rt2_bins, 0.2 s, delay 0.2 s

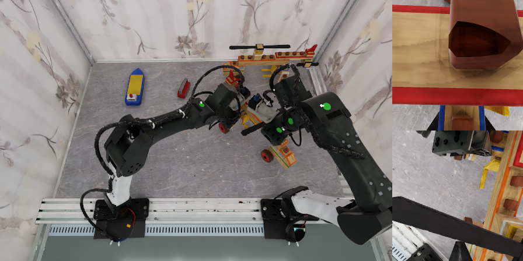R 201 -193 237, 23 25 -94, 74 -68 1, 0. L 338 -124 134, 40 -58 -71, -83 -56 -1, 31. Camera -127 9 879, 47 2 -88, 1 -100 -2

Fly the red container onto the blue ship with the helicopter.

0 128 128 128 128 128 128 255 128 128 128 128 128 128 255
